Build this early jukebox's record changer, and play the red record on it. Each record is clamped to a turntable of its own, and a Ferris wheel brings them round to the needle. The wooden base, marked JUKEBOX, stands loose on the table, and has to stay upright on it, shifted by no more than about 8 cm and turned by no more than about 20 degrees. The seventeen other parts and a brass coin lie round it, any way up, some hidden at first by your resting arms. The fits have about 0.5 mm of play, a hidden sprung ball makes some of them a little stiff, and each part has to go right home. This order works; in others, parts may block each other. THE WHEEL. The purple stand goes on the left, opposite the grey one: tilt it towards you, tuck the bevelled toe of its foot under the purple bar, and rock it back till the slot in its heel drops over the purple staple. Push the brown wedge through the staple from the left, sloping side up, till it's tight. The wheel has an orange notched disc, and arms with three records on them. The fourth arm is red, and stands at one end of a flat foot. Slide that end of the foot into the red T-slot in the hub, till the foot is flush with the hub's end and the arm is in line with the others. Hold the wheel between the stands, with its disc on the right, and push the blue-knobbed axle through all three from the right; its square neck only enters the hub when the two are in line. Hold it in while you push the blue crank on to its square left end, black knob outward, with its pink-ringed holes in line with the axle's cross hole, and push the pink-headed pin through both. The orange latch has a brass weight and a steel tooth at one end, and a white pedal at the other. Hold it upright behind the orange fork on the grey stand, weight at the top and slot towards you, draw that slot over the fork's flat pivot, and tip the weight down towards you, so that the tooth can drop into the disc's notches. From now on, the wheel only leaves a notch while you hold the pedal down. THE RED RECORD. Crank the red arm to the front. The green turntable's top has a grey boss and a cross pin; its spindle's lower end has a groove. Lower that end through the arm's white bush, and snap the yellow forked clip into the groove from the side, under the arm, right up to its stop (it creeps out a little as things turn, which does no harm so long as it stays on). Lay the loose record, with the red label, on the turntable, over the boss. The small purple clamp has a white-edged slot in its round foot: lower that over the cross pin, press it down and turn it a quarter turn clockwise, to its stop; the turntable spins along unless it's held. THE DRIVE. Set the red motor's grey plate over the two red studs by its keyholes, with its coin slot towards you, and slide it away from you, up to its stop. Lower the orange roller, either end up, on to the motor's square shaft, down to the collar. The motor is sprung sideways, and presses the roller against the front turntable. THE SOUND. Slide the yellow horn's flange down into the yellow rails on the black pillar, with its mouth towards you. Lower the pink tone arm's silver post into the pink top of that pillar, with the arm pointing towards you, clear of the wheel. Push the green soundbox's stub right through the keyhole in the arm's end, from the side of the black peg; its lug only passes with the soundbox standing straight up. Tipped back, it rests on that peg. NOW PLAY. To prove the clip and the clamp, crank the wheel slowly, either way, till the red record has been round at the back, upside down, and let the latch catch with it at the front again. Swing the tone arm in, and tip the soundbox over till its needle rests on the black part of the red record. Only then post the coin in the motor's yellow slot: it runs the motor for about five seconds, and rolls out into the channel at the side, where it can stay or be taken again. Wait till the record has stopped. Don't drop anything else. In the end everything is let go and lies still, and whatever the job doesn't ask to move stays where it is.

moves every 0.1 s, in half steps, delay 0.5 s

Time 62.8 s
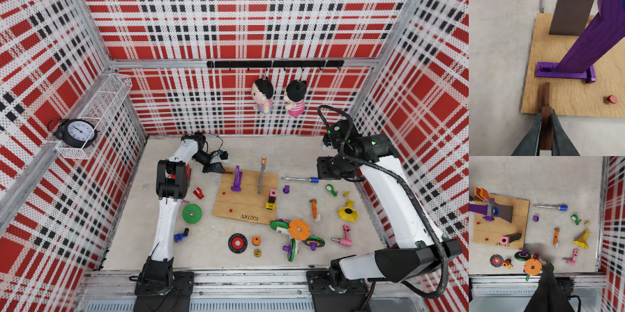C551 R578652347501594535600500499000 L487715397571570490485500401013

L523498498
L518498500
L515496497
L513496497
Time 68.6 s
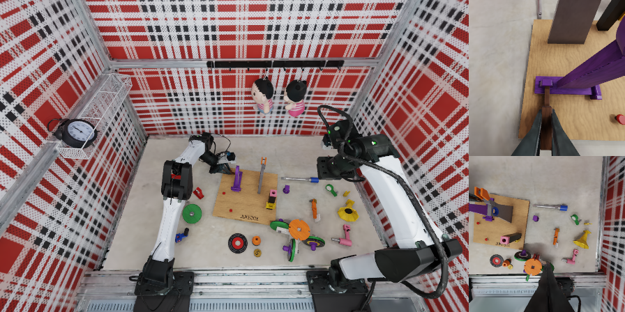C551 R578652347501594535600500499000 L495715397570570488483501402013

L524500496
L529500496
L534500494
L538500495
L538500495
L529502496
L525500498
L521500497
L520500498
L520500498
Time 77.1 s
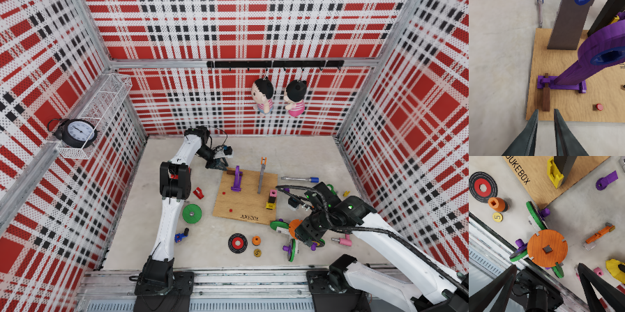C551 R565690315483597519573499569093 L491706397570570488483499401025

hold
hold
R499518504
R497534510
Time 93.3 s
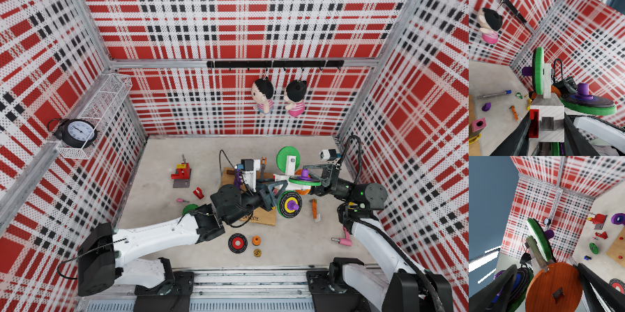C551 R551635338407484533495595531092 L537634331585496553538433436040

R502440488531506500500 L499652504472496552490
R502442488531506500500 L499652504472498552490
R501450486530506501500 L500658503472498552490
R500460487526506500500 L500664503468498554490
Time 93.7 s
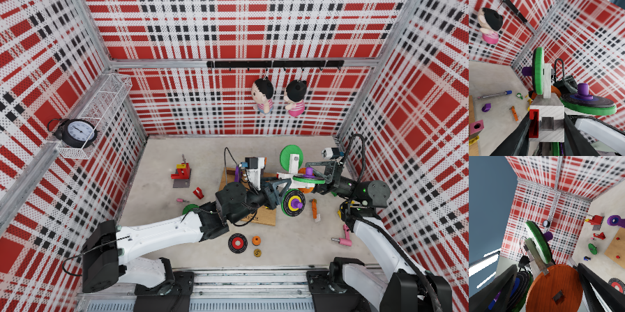C551 R552634340408485535496596529092 L539633332584498554539434436040

R500468487523504501500 L502670501467498556490
R499472489521502499500 L500674503464498556490
R499478492518502500500 L502678501464498556490
R499478492518502500500 L500678503463498558490
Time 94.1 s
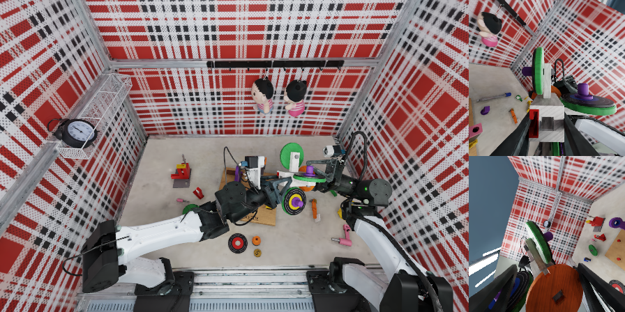C551 R553632340408485535496595531092 L539631332584495554539435435040

R500500500500500500500 L500500500500500500490
hold
L503510500
R499518502493498499500 L502524501494500508490
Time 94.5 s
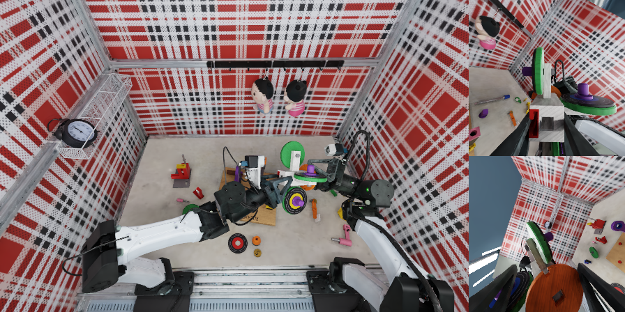C551 R553630340408483536496594534092 L539629332584494554538435434040

R497530503488496498500 L503534503491500511490
R496534505484494497500 L502536504488500511490
R496536505483494499500 L503536505488500511490
R496536505483494499500 L503536505490500512490
R496534505483494499500 L502534504490500512490
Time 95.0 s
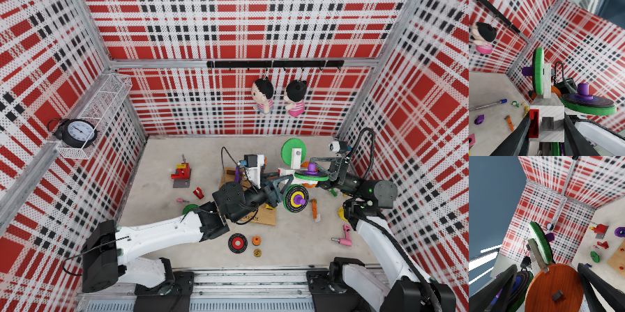C551 R553626339409480537496592540092 L539626331584488554535437431040

R496532505484494500500 L502532504491500511490
R497526503486494499500 L502528504492500509490
R497522503487496500500 L502524504495500509490
R499516502490496500500 L500520503496500507490
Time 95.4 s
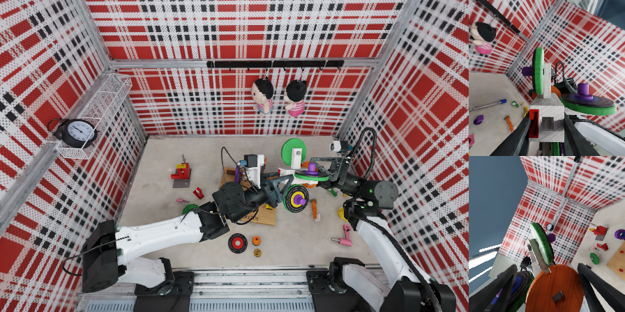C551 R553625339409480537497591541092 L539626331584489554535436431040

R499514502492498501500 L502518501496500507490
R499510502492498501500 L502514501498500506490
R499504502 L500510503
R498500499 L500506503
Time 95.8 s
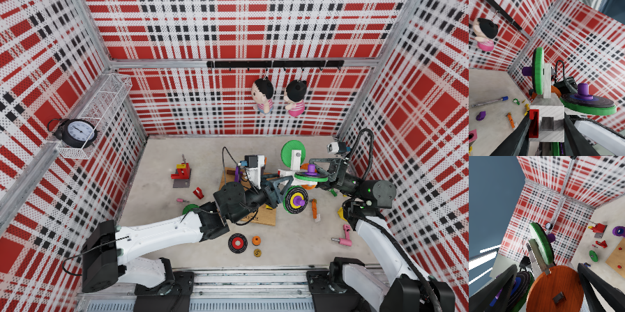C551 R553628339409482537497592539092 L539628331584491554537436433040

L500504503
hold
R498496499
R498496499
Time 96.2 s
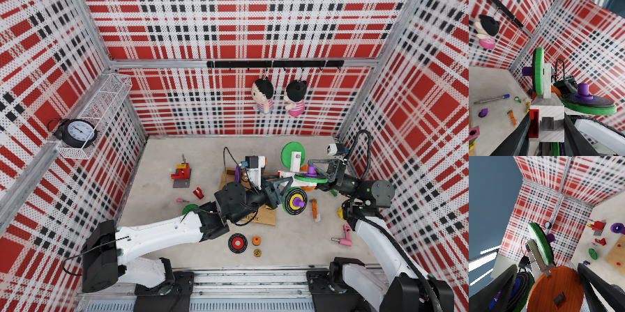C551 R553630340408483536497593536092 L539630331584494554538435434040

R500496497
R498496499
R500496497
R501496498
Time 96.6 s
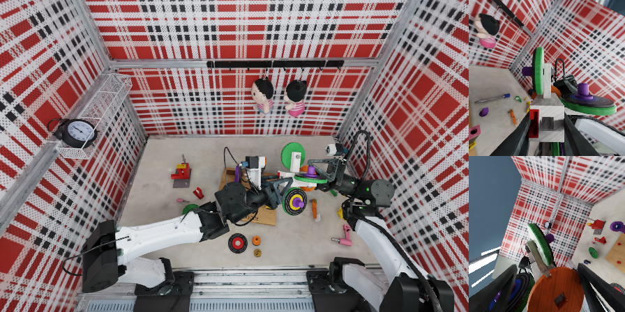C551 R553630340408484536497594534092 L539630331584495554538435434040

R501496498
R501496498
R501496498
R501496498
R501496498
R501496498
R503498497
R503498497
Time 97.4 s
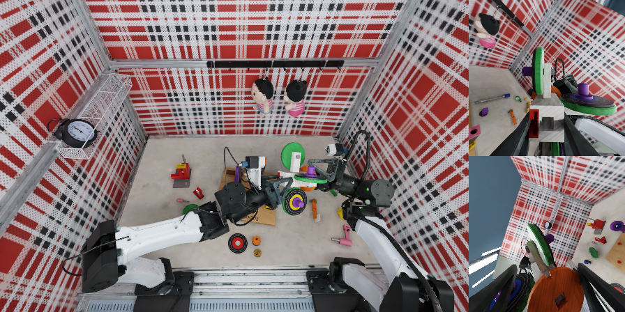C551 R553630340408484537496594533092 L539630331584495554538435434040

R503498497
R503498497
R503498497
R503498497
R503498497
R503498497
R504498498
R504498498
R504498498
R504498498
R504500498
hold
L499502504
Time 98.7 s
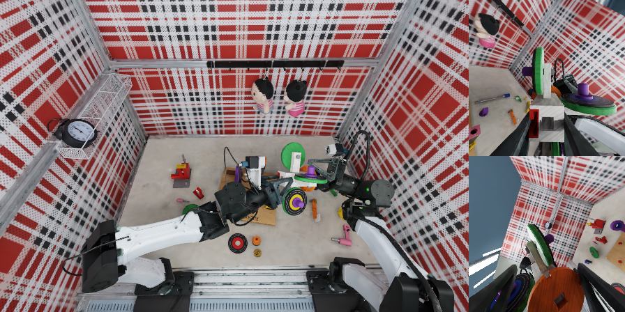C551 R553630340409483537496595532092 L539630331584495554538435434040

L499502504
R503500503 L499502504
R503502503 L499502504
R503500503 L499502504
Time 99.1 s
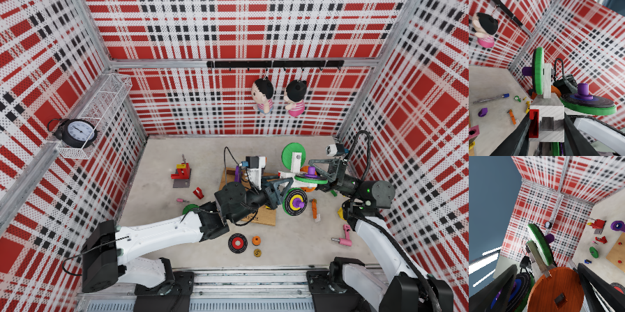C551 R553630339408483536496594534092 L539630331585494553537435433040

R505502504 L499502504
R505502504 L498502506
R503502503 L499502504
L497500503
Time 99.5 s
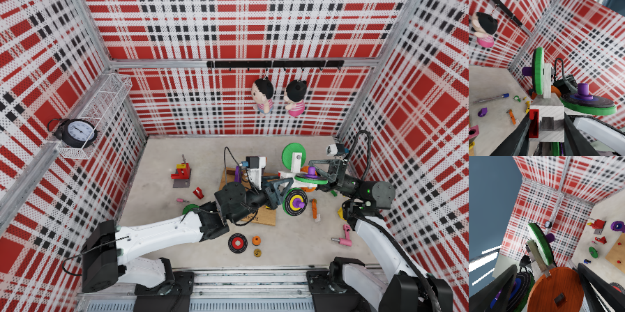C551 R553630339408483535496594535092 L539630331585494553537435433040

L496500505
L496500505
R502500501 L497500503
R502500501499502502500 L497500503
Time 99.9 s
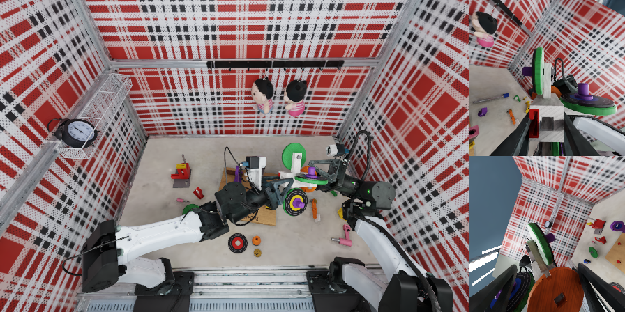C551 R554630339408483536496594535092 L540630331585495553537435433040

L497500503
L497500503
R502498501 L497498503
R504498501 L497498503
L497498503
L497498503
L497496503
L499496502
L499496502
L500494500
L498494499
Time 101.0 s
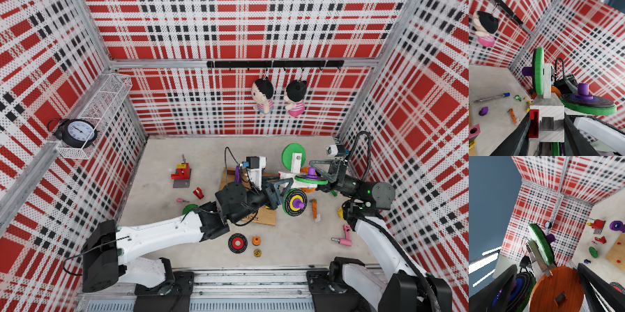C551 R554630339408483536496594534092 L540631331585495553538435434040

L500494500
L500494500
L500494500
L498494499
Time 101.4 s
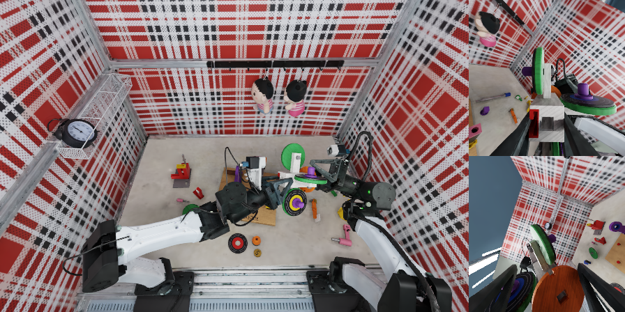C551 R555630340409483537496594534092 L539631331584496554539435434040

L500494500
L500494500
L500496500
L500496500
R501502498 L500496500
L500494500
L500496500
L500496500
R497506500494498501500 L502490494
R497510503493498499500 L509472476506514489490
R497510503492496501500 L517466467506518487490
R497510503492496501500 L517466467506520487490
R497510503492498501500 L515466469506518487490
